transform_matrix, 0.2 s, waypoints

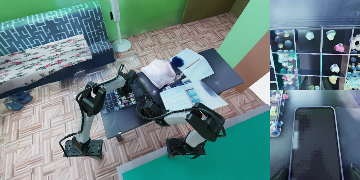R 257 -91 14, 64 21 -74, 30 -95 -1, 91. L 372 85 18, 18 14 -97, 30 -95 -8, 17. Camera -140 1 926, 51 0 -86, -1 -100 0
right matrix: 0.702 0.302 0.644 0.257 0.219 -0.953 0.209 -0.091 0.677 -0.005 -0.736 0.014; gripper: 0.091
left matrix: 0.938 0.299 0.175 0.372 0.277 -0.951 0.137 0.085 0.207 -0.080 -0.975 0.018; gripper: 0.017

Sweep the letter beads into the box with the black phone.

right matrix: 0.704 0.314 0.637 0.254 0.233 -0.949 0.210 -0.091 0.671 0.001 -0.742 0.012; gripper: 0.092
left matrix: 0.947 0.280 0.154 0.367 0.270 -0.959 0.083 0.076 0.171 -0.037 -0.985 0.023; gripper: 0.018
